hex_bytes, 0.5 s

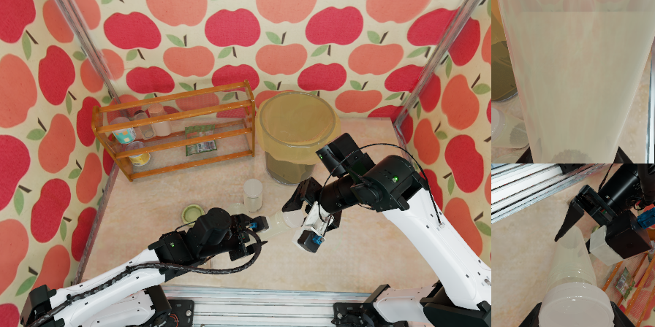R 102 593 265, -59 81 3, -72 -54 44, 54. L 19 716 269, 76 53 37, 30 21 -93, 54. Camera 919, -2 82 57, 100 2 0

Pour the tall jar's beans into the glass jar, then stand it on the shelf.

8058087707E17F17E39CE8008008008008008009C5
